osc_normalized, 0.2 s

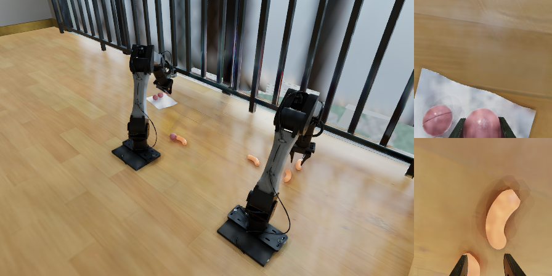R 369 -263 41, -8 -1 -100, 35 -94 -2, 38. L 417 593 55, 42 7 -91, 15 -99 -1, 32. Camera -545 -564 788, 61 54 -58, 67 -75 1

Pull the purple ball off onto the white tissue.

[-0.062, 0.169, 0.027, 0.017, -0.025, 0.095, 0.17, 0.000, -0.003, -0.046, -0.004, 0.002, 0.003, 1.00]
